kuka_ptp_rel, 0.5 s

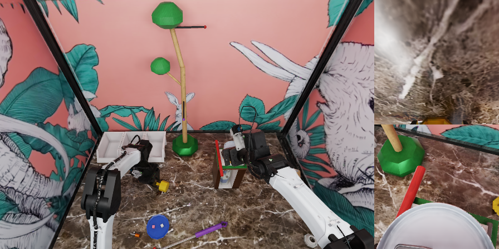R joints 18 87 79 -33 1 0, 422 -168 247, 71 22 -67, 30 -95 1, 91. L joints -9 126 96 -62 19 -79, 392 182 27, -10 -32 -94, 94 -33 1, 33. Camera -48 15 882, 70 1 -71, 0 -100 -1

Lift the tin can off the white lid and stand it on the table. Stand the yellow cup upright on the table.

R: PTP_REL {A1 -0.03, A2 0.01, A3 -0.07, A4 0.02, A5 -0.02, A6 -0.01}
L: GRIP(31.6)
